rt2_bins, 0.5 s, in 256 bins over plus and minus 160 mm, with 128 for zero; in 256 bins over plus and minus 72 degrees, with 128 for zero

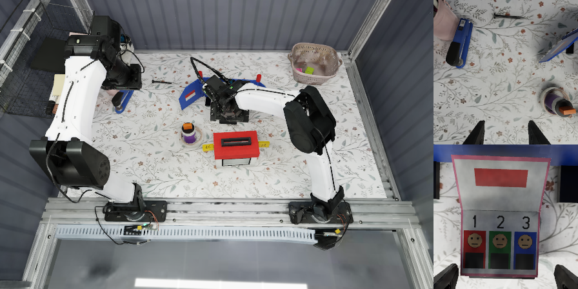R 360 -10 43, 40 -4 -91, -6 -100 2, 90. L 329 296 253, 42 -2 -91, -3 -100 1, 40. Camera -196 23 840, 47 2 -88, 1 -100 -1

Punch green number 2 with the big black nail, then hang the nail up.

0 124 127 142 129 129 127 0 128 128 128 128 128 128 142
